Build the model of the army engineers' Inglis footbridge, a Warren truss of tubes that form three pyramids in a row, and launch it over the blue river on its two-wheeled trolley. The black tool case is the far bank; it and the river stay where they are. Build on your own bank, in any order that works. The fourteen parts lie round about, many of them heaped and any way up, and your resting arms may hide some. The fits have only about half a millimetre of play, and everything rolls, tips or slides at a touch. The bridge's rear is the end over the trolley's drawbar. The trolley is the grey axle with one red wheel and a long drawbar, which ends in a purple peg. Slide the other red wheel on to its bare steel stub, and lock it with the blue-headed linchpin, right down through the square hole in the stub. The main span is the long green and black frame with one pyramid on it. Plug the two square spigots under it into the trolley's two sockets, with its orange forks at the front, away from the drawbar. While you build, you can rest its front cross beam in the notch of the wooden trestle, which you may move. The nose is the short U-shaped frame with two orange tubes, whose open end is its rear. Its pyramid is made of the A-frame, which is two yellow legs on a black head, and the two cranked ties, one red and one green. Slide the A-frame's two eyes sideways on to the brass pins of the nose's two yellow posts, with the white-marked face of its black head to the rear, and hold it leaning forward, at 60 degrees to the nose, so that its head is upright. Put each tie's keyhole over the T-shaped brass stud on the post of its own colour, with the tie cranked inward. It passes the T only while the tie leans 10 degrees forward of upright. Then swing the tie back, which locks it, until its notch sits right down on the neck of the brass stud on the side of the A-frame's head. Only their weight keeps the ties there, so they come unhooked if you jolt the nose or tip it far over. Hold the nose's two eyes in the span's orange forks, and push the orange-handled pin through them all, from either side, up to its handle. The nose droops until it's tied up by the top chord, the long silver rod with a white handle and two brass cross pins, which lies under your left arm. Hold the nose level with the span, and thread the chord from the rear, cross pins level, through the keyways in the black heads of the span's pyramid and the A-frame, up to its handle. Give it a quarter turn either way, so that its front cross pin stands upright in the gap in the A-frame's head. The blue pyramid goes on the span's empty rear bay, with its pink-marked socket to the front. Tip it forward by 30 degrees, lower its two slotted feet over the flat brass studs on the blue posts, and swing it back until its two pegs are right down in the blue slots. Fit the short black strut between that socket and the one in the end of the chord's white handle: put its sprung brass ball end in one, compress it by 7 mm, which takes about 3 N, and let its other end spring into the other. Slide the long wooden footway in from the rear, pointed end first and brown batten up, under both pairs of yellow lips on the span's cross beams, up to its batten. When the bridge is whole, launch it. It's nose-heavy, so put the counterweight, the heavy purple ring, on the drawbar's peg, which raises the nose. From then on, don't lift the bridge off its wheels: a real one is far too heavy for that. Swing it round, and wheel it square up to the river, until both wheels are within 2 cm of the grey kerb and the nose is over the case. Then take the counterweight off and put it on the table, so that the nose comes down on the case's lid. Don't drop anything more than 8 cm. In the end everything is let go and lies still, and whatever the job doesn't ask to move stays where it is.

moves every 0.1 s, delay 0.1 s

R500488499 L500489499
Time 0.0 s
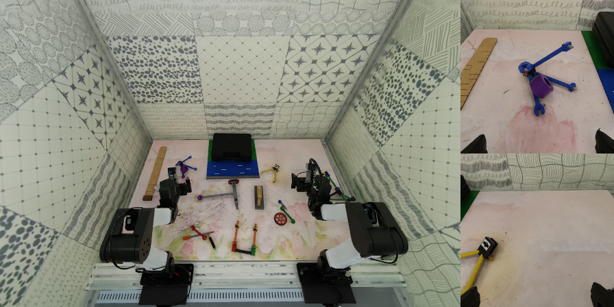C550 R586694378497537593600501503092 L431697374494541591600499507091

R500476497 L500477498
R498452491498500501500 L502455493498500499500
R496431488496500501500 L504437490497501499500
R492433473485501503500 L509436477486501497500
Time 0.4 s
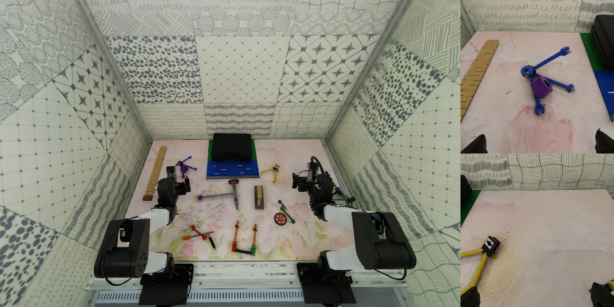C550 R586683376497537593600501503092 L431685372494540591600499508091

R490452457471503505500 L514451462473501496500
R486487440458503505500 L518480446460501495500
R486511429450504503500 L518502434452500496500
R488523422448504500500 L516516425449500498500
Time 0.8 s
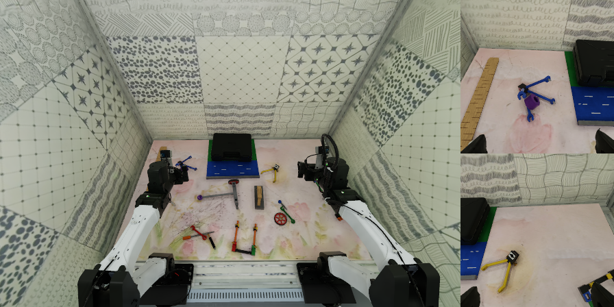C550 R581662367495554584600506502092 L437663365499555583600495504091

R490519419450504498500 L515514422451500501500
R493512423457503496500 L512510426457501503500
R494508428462501494500 L509506432463502504500
R497507438471500494500 L504504442471502504500
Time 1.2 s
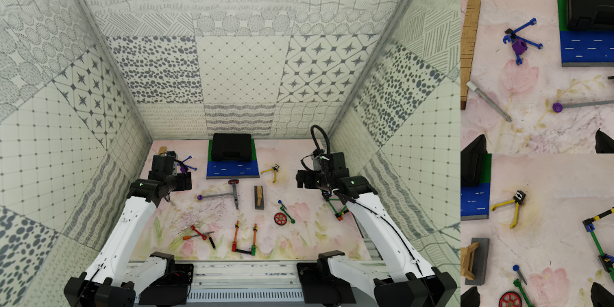C550 R575663348496583556600505500092 L444663347502583556600496501091

R499503448477499494500 L503500451478502504500
R503502464486501496500 L500500467486501504500
R504499478492501497500 L498500479491499503500
R504498488496502498500 L496499489495498502500
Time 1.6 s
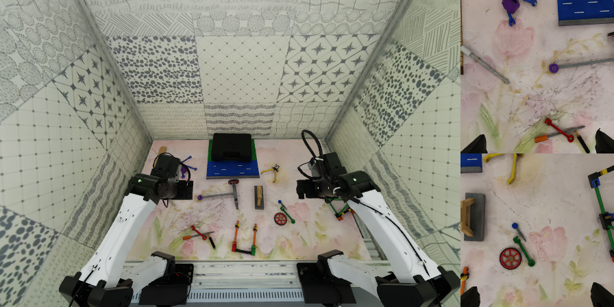C550 R574664337498592540600501501092 L446663336502591541600499499091

R503496493 L496497494498498502500
R502495496 L497496497
R501494497 L498495498
R501495498 L498496499
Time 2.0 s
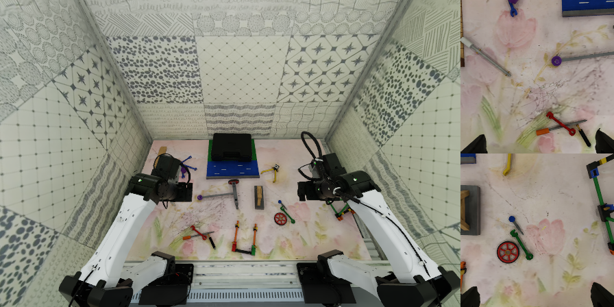C550 R575664335499592538600501500092 L445664335500592540600500500091

R501497498 L499497499
R501498499
hold
hold
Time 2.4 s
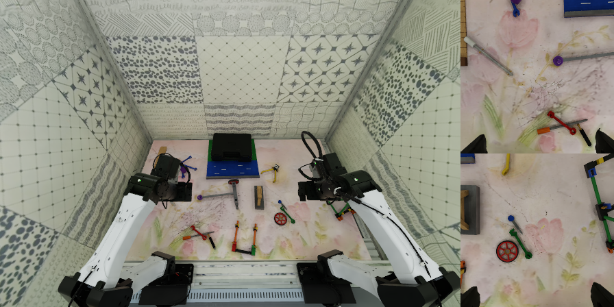C550 R575664335500592538600500500092 L445663334499592540600500501091

hold
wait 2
R495513500497505502500 L510509505499508499500
R489527500493510504500 L520519509499516499500
R484542498486520507500 L530528516500526499488
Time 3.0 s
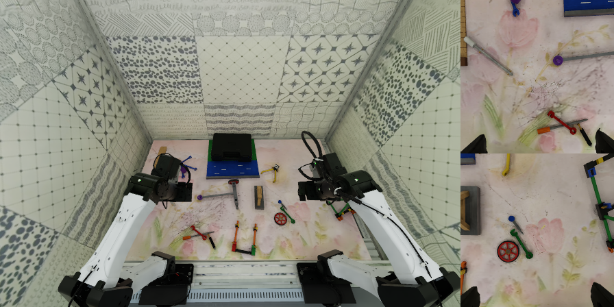C550 R574664334499593538600502497092 L446664335500592540600501497091

R481553497480528509500 L537534520500533499488
R479556497477534512500 L542535523502540499484
R478555496476538514500 L546535525505544498490
R478554495476540515494 L547535525507547497485
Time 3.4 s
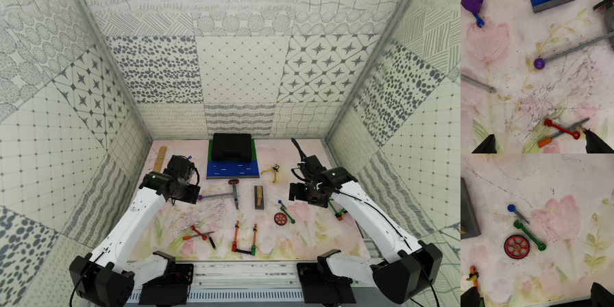C550 R568680334500599517595505469092 L456675340511593535594502465071

R477554495475541515494 L547534524509548496490
R477557493475540515495 L547532525511549495485
R476559492475539515500 L548532524512549494490
R480552492480532512500 L550533524514549493485
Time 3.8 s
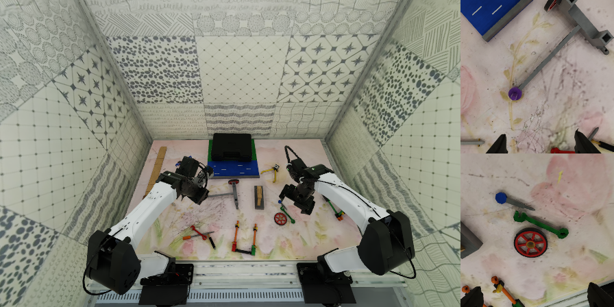C550 R561696333490599496576505435086 L468686347527591530570503429052

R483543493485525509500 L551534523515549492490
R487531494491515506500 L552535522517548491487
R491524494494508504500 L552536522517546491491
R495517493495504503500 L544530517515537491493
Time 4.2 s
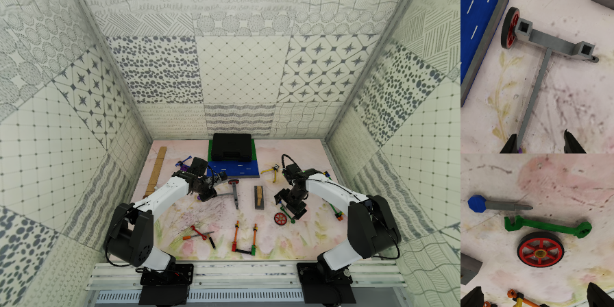C550 R557705333482598491562504422086 L481699354542587524535509407035

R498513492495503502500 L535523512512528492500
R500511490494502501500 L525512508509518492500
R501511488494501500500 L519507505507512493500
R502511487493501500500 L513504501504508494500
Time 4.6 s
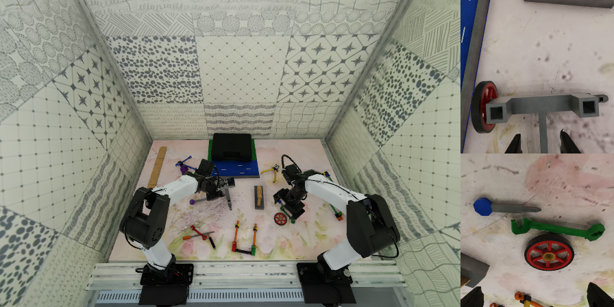C550 R556706334481598492560506421086 L488705358549584522516516403033

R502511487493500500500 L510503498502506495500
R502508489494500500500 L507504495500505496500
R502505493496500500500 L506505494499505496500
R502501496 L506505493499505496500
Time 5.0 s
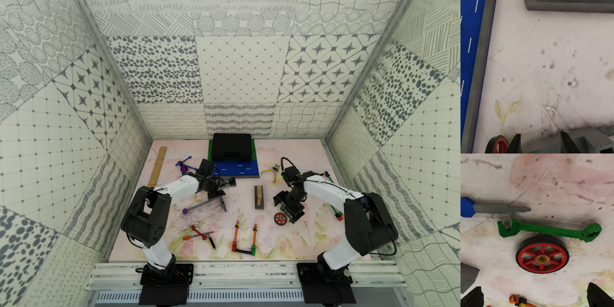C550 R557708332480597488560502420086 L489705360551583524515519403033

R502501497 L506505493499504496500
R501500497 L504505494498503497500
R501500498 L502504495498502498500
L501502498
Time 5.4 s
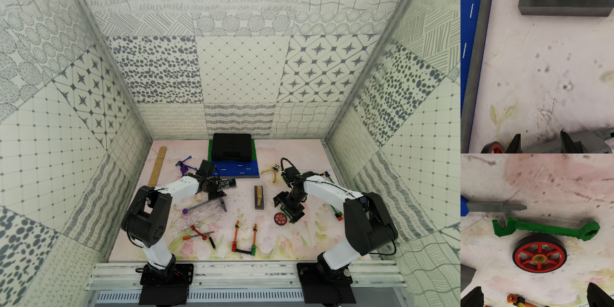C550 R557708331480597487560501420086 L490706358554582521512517402033

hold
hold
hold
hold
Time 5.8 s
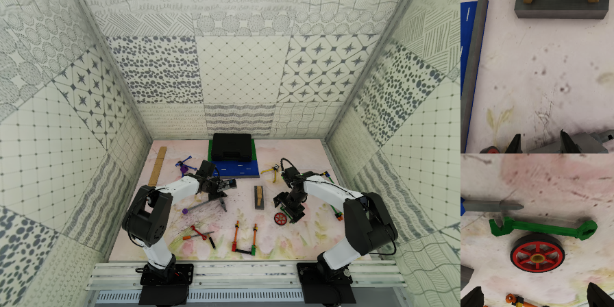C550 R557708331480597486560501420086 L491706358555581520511517402033

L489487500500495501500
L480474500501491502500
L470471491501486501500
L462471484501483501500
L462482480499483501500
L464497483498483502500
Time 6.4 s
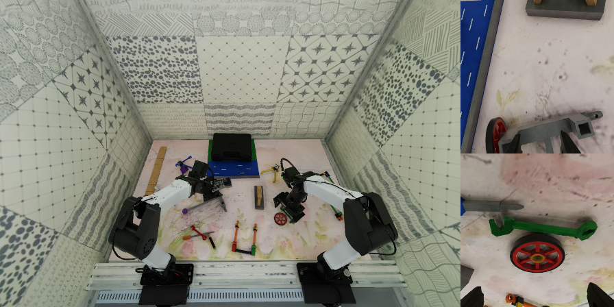C550 R557708331480597486560501420086 L482698353553580528522519404033

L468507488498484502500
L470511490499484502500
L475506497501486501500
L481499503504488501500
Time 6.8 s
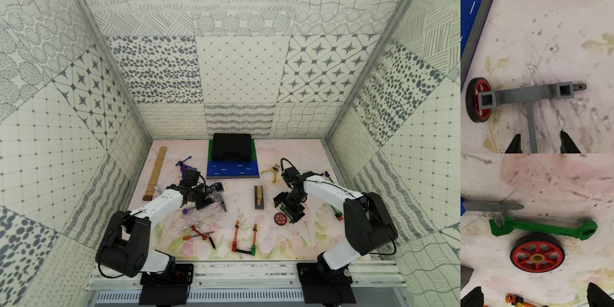C550 R557708331480597486560501420086 L474703347549582530533514407033

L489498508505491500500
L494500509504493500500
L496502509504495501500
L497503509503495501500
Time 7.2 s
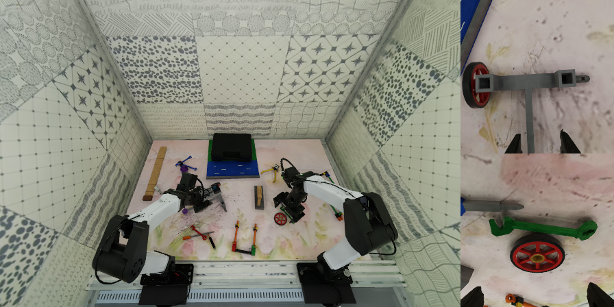C550 R557708331480597486560501420086 L472704347548581533537516408033

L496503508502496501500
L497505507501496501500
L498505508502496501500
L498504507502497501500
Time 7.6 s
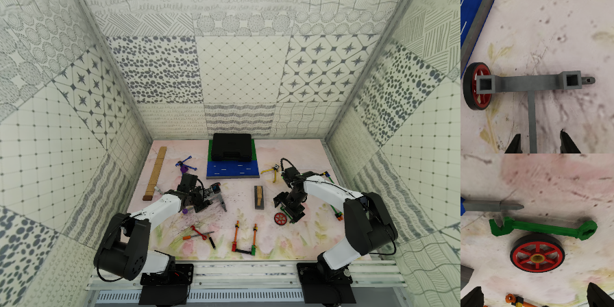C550 R557708331480597486560501420086 L473706348548581534538516409033

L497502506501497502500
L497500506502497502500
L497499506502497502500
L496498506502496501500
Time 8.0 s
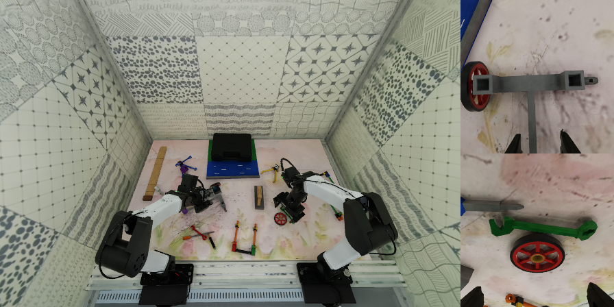C550 R557708331480597486560501420086 L473707348548581534538516409033

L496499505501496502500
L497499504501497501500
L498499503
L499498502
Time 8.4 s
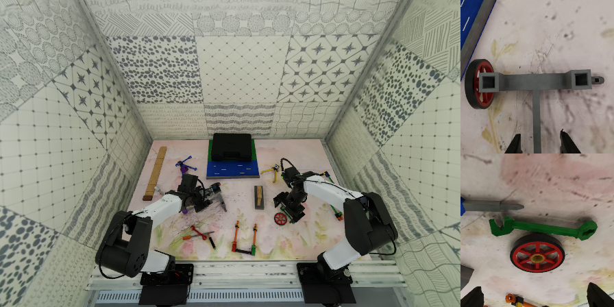C550 R557708331480597486560501420086 L472707349546581536540518410033

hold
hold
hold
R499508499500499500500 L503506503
